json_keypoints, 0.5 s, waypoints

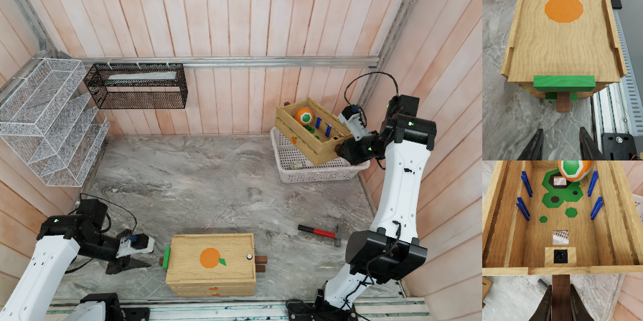R 360 -362 332, 54 30 -79, 42 -91 -5, 16. L 125 189 166, 0 -71 -71, -100 0 0, 33. Camera -119 -62 882, 63 -1 -77, -2 -100 0
{"right": {"points": [294.2, -397.8, 426.0, 351.9, -346.0, 332.6, 367.1, -378.6, 330.9]}, "left": {"points": [125.5, 273.5, 251.0, 98.7, 188.9, 166.0, 151.9, 188.8, 165.9]}}

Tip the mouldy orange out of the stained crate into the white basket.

{"right": {"points": [299.4, -434.9, 429.8, 364.1, -408.4, 331.7, 368.7, -427.9, 331.5]}, "left": {"points": [125.4, 273.5, 251.0, 97.9, 188.9, 166.0, 152.3, 188.9, 165.8]}}
